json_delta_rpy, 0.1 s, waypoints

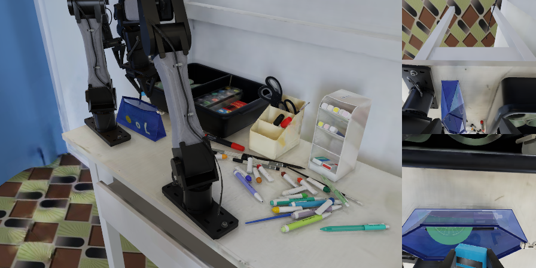R 116 171 125, 12 1 -99, 16 -99 1, 29. L 121 392 148, 2 -31 -95, 99 11 -1, 60. Camera -363 -685 530, 55 67 -50, 77 -63 0

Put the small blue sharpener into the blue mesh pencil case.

{"right": {"position": {"x": -3.8, "y": 2.2, "z": -2.9}, "rotation": {"roll": -0.2, "pitch": 0.2, "yaw": -0.1}, "grip": 0.19}, "left": {"position": {"x": -1.0, "y": -0.3, "z": 0.0}, "rotation": {"roll": 0.0, "pitch": -0.2, "yaw": -0.3}}}
